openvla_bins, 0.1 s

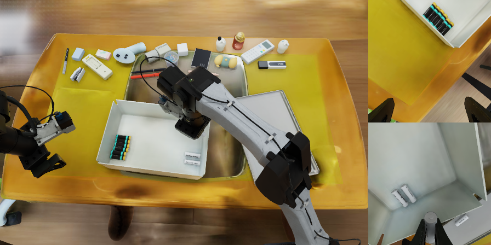R 35 19 773, 8 37 92, 54 -79 27, 13. L -342 75 690, 23 27 94, 59 73 -35, 91. Camera 818, 0 -44 -90

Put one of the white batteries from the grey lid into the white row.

127 133 137 126 122 116 0 128 128 128 128 128 128 254
